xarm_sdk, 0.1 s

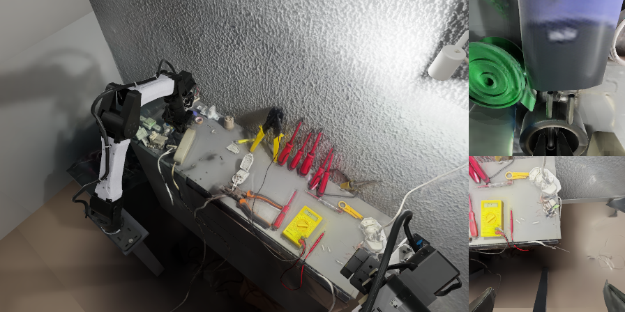R 274 -354 308, 46 2 -89, -1 -100 -3, 92. L 403 420 23, -3 -2 -100, 36 -93 1, 8. Camera -19 -222 986, 41 35 -84, 66 -76 0
right.set_servo_cartesian([273.8, -354.0, 307.7, -178.2, -27.3, -1.6])
right.set_gripper_position(850)
left.set_servo_cartesian([403.3, 419.5, 23.1, 179.7, 1.7, 21.4])
left.set_gripper_position(73)

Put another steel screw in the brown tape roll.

right.set_servo_cartesian([274.0, -354.0, 307.9, -178.2, -27.4, -1.6])
left.set_servo_cartesian([421.2, 418.4, 75.9, 179.5, 1.1, 27.1])
left.set_gripper_position(191)
